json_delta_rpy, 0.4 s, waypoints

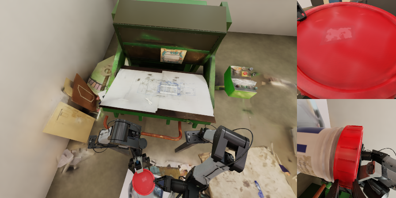R -225 3 226, 17 91 -38, 20 34 92, 20. L -184 78 158, -91 -27 -32, -28 96 -2, 82. Camera -149 30 1021, 46 -1 -89, -4 -100 -1

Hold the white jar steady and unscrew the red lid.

{"right": {"position": {"x": -0.4, "y": -0.7, "z": -1.5}, "rotation": {"roll": -0.3, "pitch": 0.1, "yaw": 0.0}, "grip": 0.46}, "left": {"position": {"x": -0.7, "y": -0.2, "z": 2.2}, "rotation": {"roll": -0.4, "pitch": 0.4, "yaw": -0.2}, "grip": 0.85}}
